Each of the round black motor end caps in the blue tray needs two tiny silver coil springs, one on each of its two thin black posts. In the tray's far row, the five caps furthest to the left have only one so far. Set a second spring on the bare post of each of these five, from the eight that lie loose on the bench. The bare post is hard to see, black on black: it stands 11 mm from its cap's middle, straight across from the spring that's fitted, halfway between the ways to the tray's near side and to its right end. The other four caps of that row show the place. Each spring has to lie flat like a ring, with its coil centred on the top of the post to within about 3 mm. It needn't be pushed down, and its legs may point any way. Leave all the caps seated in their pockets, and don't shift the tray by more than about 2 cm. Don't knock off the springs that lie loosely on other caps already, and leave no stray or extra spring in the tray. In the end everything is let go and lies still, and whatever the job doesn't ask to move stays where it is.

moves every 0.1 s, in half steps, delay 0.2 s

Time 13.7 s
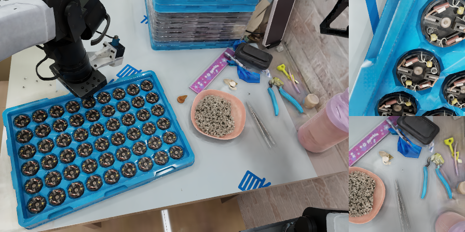C561 R574559325490587548598501520095 L462628328503600503575500434003

L502508500
L500508500
L500506500
L500506500
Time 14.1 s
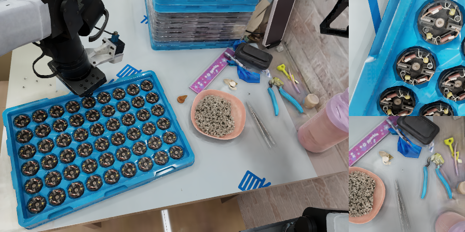C561 R574559325490587548598501520095 L463626328504600504575500434003

L500506500
L498506500
L498506500
L498506500
L500506500
L500506500
L500506500
L498506500
L500506500
L500504500
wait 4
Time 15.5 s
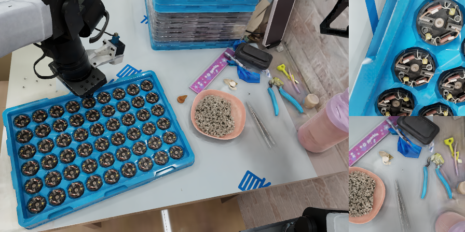C561 R574559325490587548598501520095 L463627328504600503575499434003

L500510502
L500520502
L500526502
L500530498
L500530498
L500528498
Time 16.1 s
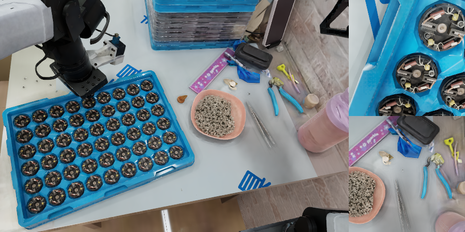C561 R574559325490587548598501520095 L463628328504600504575500434003

L500524498
L500522496
L500522498
L500518496
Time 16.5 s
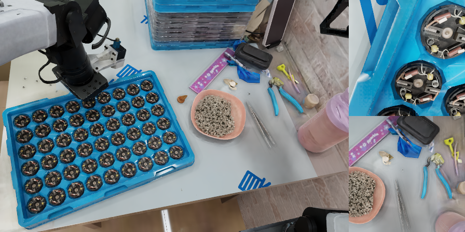C561 R574559325490587548598501520095 L463631329504600504575500434003

L500516496
L497512494
L497510494
L497510494
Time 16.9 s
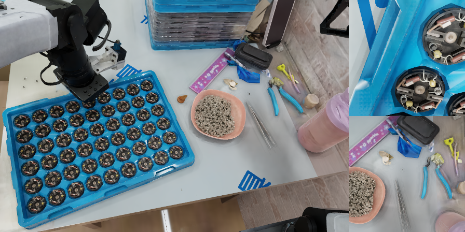C561 R574559325490587548598501520095 L463633329504600504575500434003

L497510492
L499508494
L500504496
hold
